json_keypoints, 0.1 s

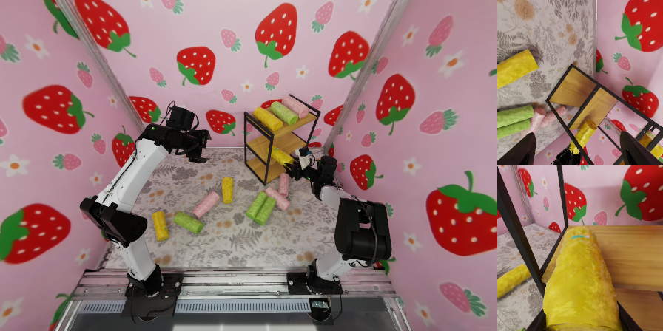R 456 -248 205, 73 65 -20, 66 -75 -5, 46. L 448 115 309, 54 -34 -77, 79 -12 61, 82. Camera -52 -56 799, 64 0 -77, -1 -100 0
{"right": {"points": [368.2, -326.6, 229.3, 434.1, -223.4, 207.1, 477.7, -273.2, 203.7]}, "left": {"points": [382.6, 156.0, 401.1, 487.8, 109.4, 339.9, 407.9, 121.2, 278.1]}}

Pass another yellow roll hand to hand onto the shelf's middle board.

{"right": {"points": [409.3, -288.4, 228.9, 493.6, -203.1, 210.2, 514.9, -231.8, 209.5]}, "left": {"points": [382.6, 156.0, 401.1, 488.0, 109.4, 340.1, 407.7, 121.2, 278.0]}}
